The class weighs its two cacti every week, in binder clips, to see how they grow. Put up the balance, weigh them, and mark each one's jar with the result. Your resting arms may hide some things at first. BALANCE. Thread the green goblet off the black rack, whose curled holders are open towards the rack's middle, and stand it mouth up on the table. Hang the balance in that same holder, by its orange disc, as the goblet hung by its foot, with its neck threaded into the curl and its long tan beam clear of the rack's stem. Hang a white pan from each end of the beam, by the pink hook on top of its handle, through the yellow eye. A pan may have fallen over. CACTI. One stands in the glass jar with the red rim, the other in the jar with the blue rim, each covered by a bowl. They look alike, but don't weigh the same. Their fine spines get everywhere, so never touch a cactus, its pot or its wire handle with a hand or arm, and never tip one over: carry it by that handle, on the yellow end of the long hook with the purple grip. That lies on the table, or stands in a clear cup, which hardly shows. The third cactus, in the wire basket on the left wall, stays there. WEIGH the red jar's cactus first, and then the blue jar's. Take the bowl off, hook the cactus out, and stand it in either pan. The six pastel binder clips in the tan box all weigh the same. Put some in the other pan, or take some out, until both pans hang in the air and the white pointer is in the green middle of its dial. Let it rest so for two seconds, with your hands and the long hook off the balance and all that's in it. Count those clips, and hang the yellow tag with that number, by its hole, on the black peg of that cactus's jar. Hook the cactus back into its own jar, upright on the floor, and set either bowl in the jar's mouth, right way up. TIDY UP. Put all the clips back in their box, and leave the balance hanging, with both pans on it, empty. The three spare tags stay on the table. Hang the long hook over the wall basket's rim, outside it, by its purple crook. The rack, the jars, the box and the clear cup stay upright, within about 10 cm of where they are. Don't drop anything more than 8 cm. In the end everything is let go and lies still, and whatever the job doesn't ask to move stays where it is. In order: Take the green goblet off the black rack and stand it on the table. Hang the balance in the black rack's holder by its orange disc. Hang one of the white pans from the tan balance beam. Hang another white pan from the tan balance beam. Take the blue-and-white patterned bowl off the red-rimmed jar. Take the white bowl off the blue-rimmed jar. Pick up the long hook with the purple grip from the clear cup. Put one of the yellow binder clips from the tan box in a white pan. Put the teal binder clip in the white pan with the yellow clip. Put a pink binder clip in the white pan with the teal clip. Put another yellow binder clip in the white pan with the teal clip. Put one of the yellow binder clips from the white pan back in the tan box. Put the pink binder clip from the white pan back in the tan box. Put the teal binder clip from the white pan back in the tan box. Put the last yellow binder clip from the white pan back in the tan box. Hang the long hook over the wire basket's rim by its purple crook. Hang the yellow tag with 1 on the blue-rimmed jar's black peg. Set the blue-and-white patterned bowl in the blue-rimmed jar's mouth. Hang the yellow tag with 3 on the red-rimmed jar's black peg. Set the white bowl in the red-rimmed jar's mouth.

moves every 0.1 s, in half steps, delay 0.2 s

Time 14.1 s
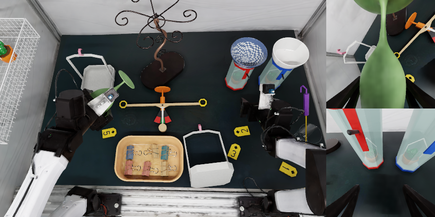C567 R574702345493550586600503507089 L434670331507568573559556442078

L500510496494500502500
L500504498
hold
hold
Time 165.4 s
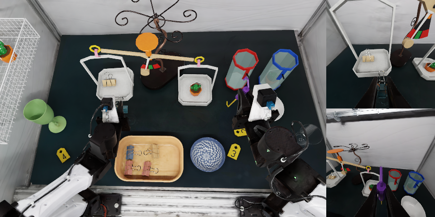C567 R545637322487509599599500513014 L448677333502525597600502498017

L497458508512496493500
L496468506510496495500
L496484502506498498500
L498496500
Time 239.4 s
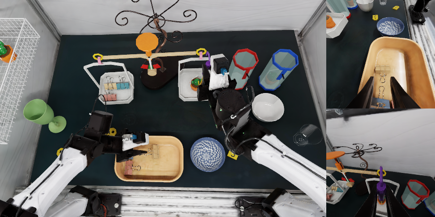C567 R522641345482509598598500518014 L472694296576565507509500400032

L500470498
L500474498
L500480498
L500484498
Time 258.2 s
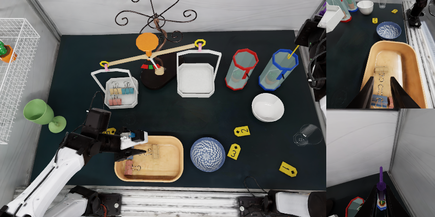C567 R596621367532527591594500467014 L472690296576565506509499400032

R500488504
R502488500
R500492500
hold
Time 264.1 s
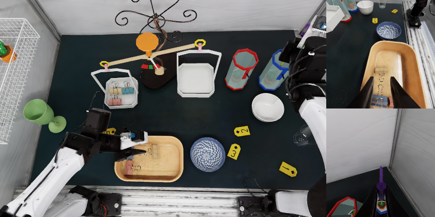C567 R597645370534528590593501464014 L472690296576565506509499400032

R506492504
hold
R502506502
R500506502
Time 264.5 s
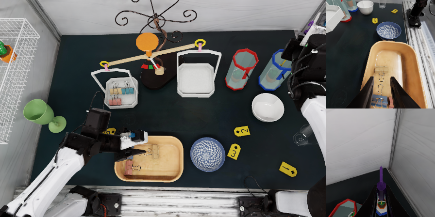C567 R598643370535526590593501463014 L472690296576565506509499400032

R500506502
R500504502
R500504502
R500504502
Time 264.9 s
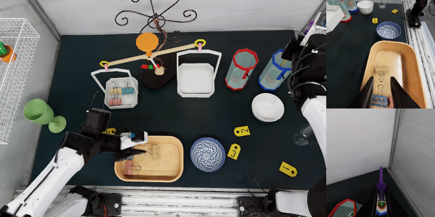C567 R598643370535527590593501463014 L472690296576565506509499400032

R500504502
hold
hold
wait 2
R500482498
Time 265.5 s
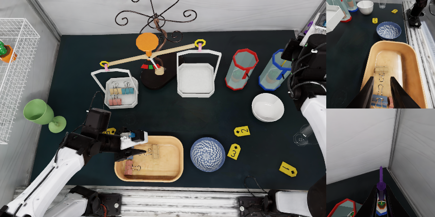C567 R599643370535527590593501463014 L472690296576565506509499400032

R498462496
R498438496
R498424494
R497418492
R497418490
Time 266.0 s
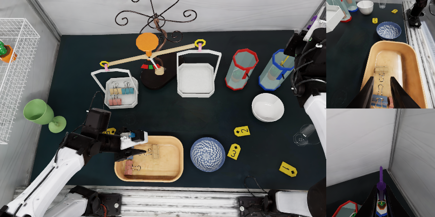C567 R599634371535525590593501463014 L472690296576565506509499400032

R497426490492502501490
R499436492490502501490
R500446494488502501490
R502448494486502501490
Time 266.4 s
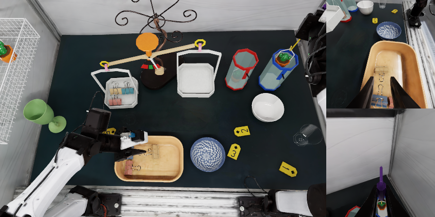C567 R598615371535521591593503463014 L472690296576565506509499400032

R495450490488500499490
R489452485490498499490
R466472470494490498490
R443484460498482498490
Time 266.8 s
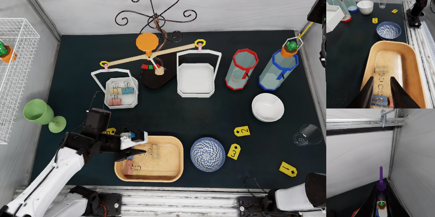C567 R598601370535520591593502463014 L472690296576565506509499400032

R445502466496482498490
R435494457502480500490
R430484449506480500490
R441488456506484500490
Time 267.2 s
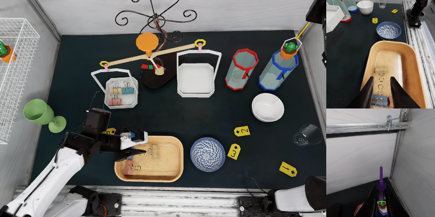C567 R592599366529521593595501470014 L472690296576565506509499400032

R436484455508486501490
R434486453510486501490
R443494462508490501490
R443492456508492501490
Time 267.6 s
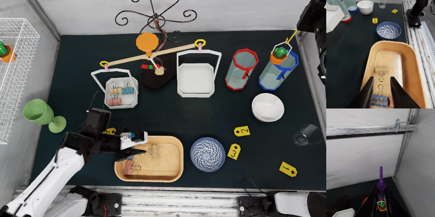C567 R579599359519520596598501480014 L472690296576565506509499400032

R442490454508494503490
R453496459506496504490
R451500456506496504490
R450506454504498506490
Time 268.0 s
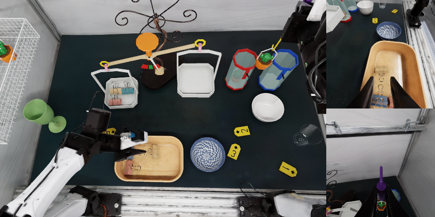C567 R570599354513519597599501487014 L472690296576565506509499400032

R457508459504498506490
R453508457504498506490
R453512455504500506490
R459510461502500506490
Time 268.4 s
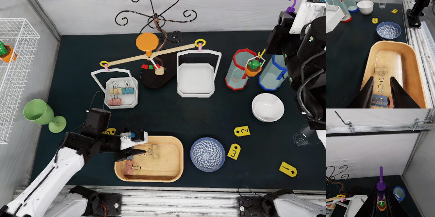C567 R560601348508519598600501491014 L472690296576565506509499400032

R457512459502500506490
R459518457503502508490
R463520461502502506490
R461522459502502506490
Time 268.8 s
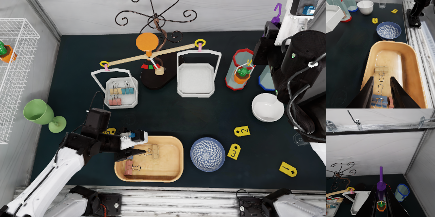C567 R552603343505520598600501495014 L472690296576565506509499400032

R459520459504502506490
R465516464504502506490
R463520463507500508490
R461522461507500508490
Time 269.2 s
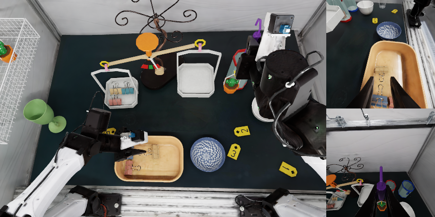C567 R542607337500521598600501500014 L472690296576565506509499400032

R465520464507498508490
R465520466508496505490
R472518470510498505490
R467520466510494505490
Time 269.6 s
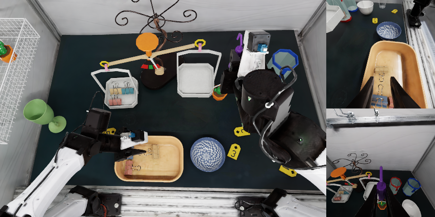C567 R535612333497520598600501503014 L472690296576565506509499400032

R478508476508496505490
R489506481510498505490
R491504483512496505490
R487510481512494503490
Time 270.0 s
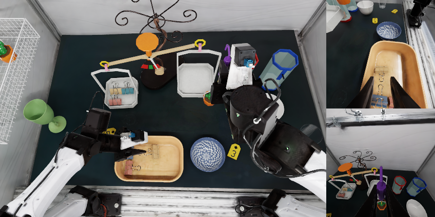C567 R529615329492517598600501508014 L472690296576565506509499400032

R487506483510494501490
R489500485510494503490
R491500485510494503490
R493504484510494501490
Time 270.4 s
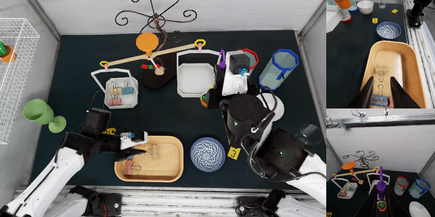C567 R526617328488514598599500512014 L472690296576565506509499400032

R491504483508492501490
R491502485506494502490
R495500488506496504490
R497500490504496504490
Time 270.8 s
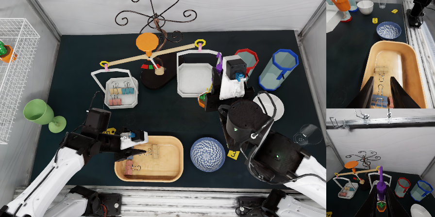C567 R525618327486512598599499514014 L472690296576565506509499400032

R499502490
R501502490
R501500490
R501502490
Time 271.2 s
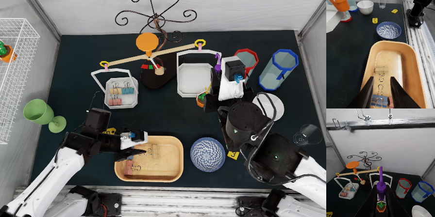C567 R524618326485511598599499515014 L472690296576565506509499400032

R499500492
R498500496
hold
hold
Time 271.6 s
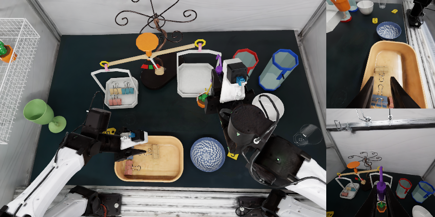C567 R524618325484509598599500516014 L472690296576565506509499400032

hold
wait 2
R494500525500502500490
R490498551500506500490
R483498573500508500490
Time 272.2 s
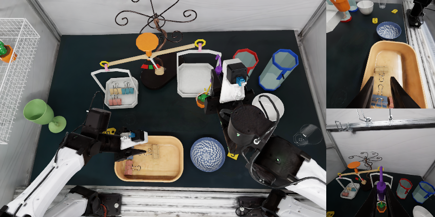C567 R524618326484509598599500516014 L472690296576565506509499400032

R482490584502508500490
R484478579504506504490
R486472577506506506490
R489472573506504506490
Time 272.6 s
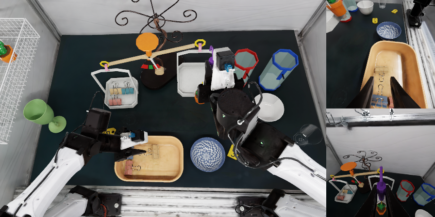C567 R521621337488512599599498512014 L472690296576565506509499400032

R491480571504502504490
R494490559
R496494548
R496508530
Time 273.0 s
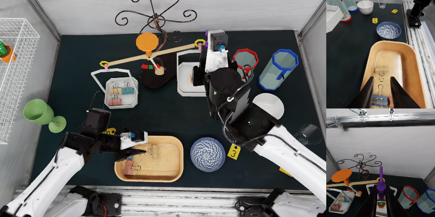C567 R519621348490511599599499510014 L472690296576565506509499400032

R497514520
R499510514
R501522512
R503526512
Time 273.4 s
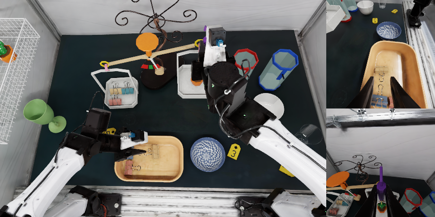C567 R519622350489510599599500511014 L472690296576565506509499400032

R503528512
R505520512
R505516512
R505516512
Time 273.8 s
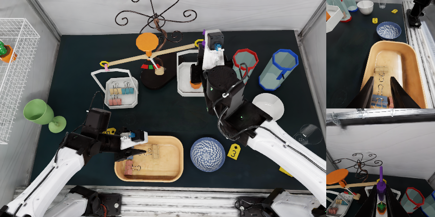C567 R519625350489510599599500511014 L472690296576565506509499400032

R505522510
R505524510
R505522510
R505516510
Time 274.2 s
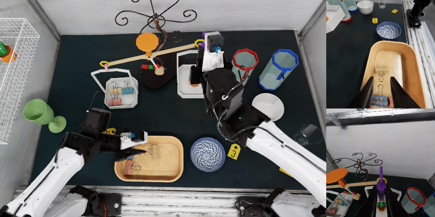C567 R518627350489509599599500511014 L472690296576565506509499400032

R505512510
R505510510
R505512510
R505512510
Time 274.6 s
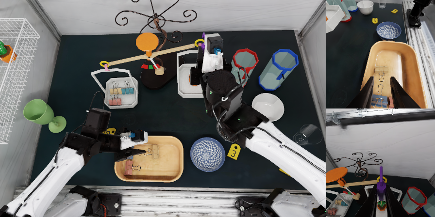C567 R519628350489508599599501511014 L472690296576565506509499400032

R503512508
R500510504
R500504502
hold
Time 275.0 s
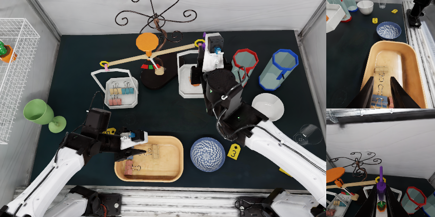C567 R519629351490509599599500510014 L472690296576565506509499400032

hold
hold
hold
hold
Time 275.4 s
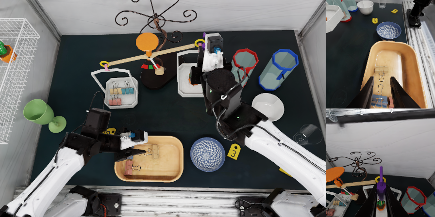C567 R519629351490509599599500510014 L472690296576565506509499400032

hold
hold
hold
hold
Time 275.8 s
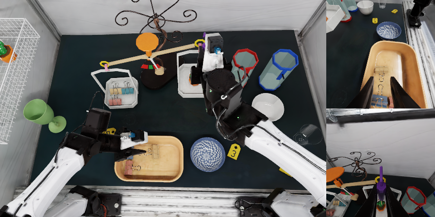C567 R519629352490509599600500510014 L472690296576565506509499400032

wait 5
R500504494 L487502517502486498500
R501508488 L474502534502470498500
R503508480 L461504547504456498500
R504506474 L458502555504450498500
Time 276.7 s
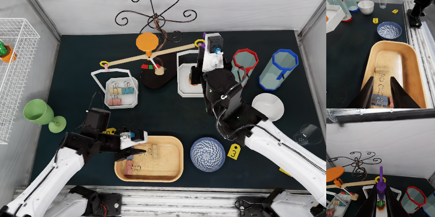C567 R519629351490509599599500510014 L470690298576564510514499401032

R503494466 L458502559504448498500
R507482459504500506490 L457502563504446496500
R510476447504502506490 L457502565504444496500
R513476439504504506490 L455500568504444496500
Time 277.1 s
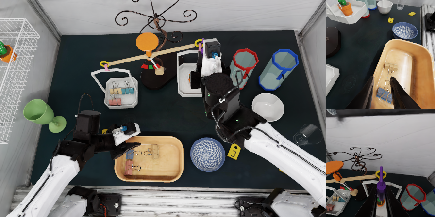C567 R519633349489512599599498511014 L464691304572563529537500407032

R516480421504504504490 L455496568506444498500
R519482410502504504490 L453496568508444497500
R521486428500506504490 L464496553508456497500
R533494435500506504490 L460494555508454497500
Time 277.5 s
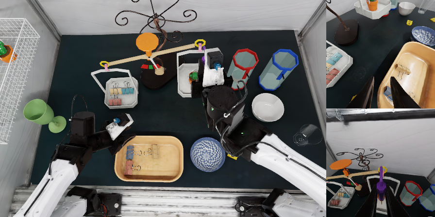C567 R519630337487510599599498513014 L458692313562562548561499421032

R543508437498508502490 L456492559508450497500
R564526441498506500490 L454494562508448497500
R579526452500506502490 L454494560508450497500
R584526468500506504490 L458496553508454497500
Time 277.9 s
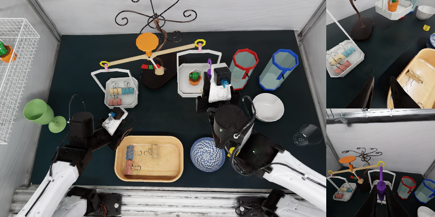C567 R523631328488510599599498513014 L453692318553561559574500433032

R584524476 L458496551508456497500
R578526476 L458496551508456497500
R572526475 L460494549508458497500
R543518481 L456494553508452497500
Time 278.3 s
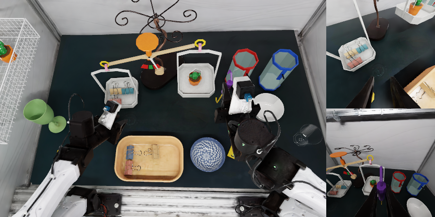C567 R538635324492510599600499508014 L448692325541561568586500449032

R515510489 L450492560510448497500
R496508496500494500490 L462490549510458497500
R494510496 L464482549512460499500
R496508496 L466474549514462499500
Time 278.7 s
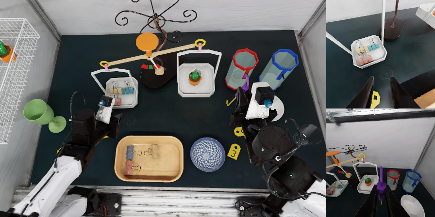C567 R544636322492509599600500508014 L442695330526562574595499468032

R498502496 L466476551514462499500
L473472544514470499500
R500496498 L477468542516472499500
R500496498 L481466540516476499500
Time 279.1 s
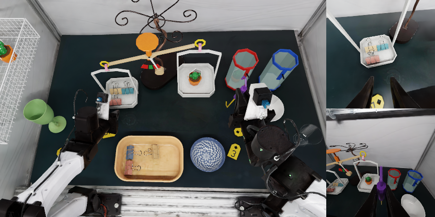C567 R544638322491510599600499509014 L438696334515562577598499482032

R500494498 L481470540516476499500
R500494498 L481472538514476499500
R500494498 L481472538514476499500
L483470537514478499500
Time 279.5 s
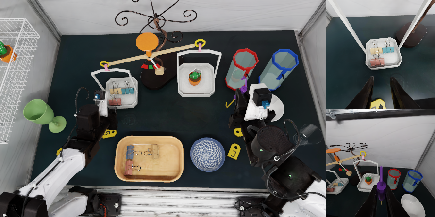C567 R544638322491510599600500509014 L436696336508561579600499491032

L484470533514480499500
L488472527514486499500
L492472523512490499500
L494474521512492499500
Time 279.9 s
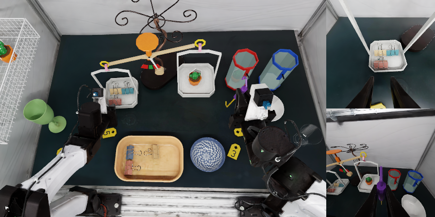C567 R544637322491509599600500509014 L434696339502560580600499498032

L496474520510492499500
L496476520510494501500
L497478518510494501500
L499486510506496500500
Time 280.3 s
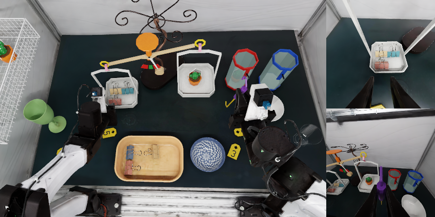C567 R544637322491509599600500509014 L434694340501558581600499500032

L498494504
hold
hold
hold
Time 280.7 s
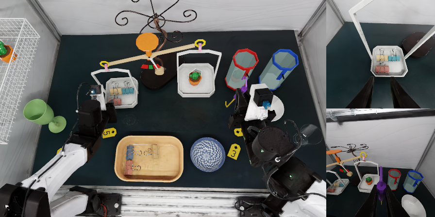C567 R544637322491509599600500509014 L434692341499556583600499502032

hold
L503522518496502502500
L507540534494502504500
L504538532494502504500
L504530530
